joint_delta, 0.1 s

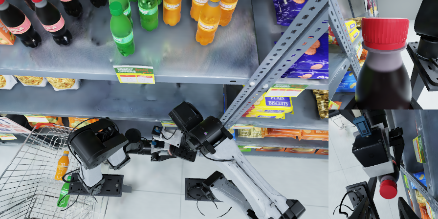R joints 40 63 65 -82 -8 -33, 127 -92 185, 4 22 -98, 96 -27 -2, 42. L joints -45 109 10 85 43 13, 141 -78 70, 1 -98 -18, -100 0 -7, 52. Camera -29 -44 910, 37 2 -93, 4 -100 0

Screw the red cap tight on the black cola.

R496497510493494489501 L502520482518493498488
